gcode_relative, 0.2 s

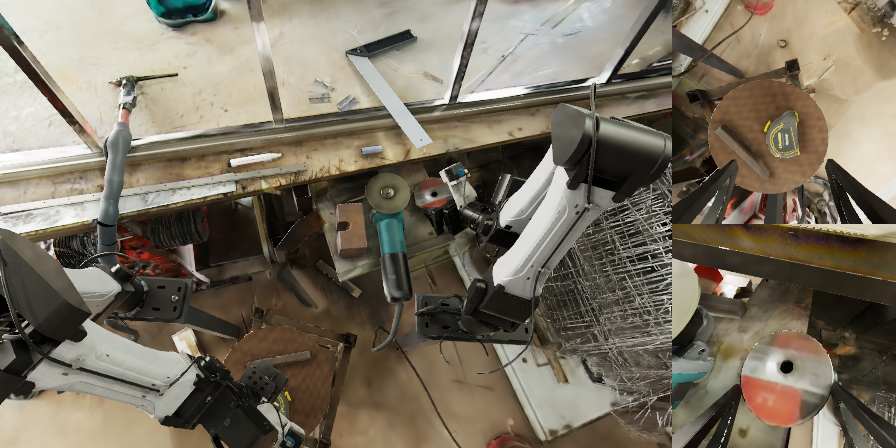R 278 -301 45, 60 42 -69, 57 -82 -1, 94. L -177 56 67, -14 -26 -96, -88 48 0, 91. Camera -101 -67 823, 37 2 -93, 6 -100 0

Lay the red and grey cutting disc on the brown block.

T1 G91 G1 X-9.2 Y-4.1 Z13.8 A-1.4 B2.1 C-2.8 S82.4
T2 G91 G1 X0.0 Y0.0 Z0.0 A0.0 B0.0 C0.0 S91.8
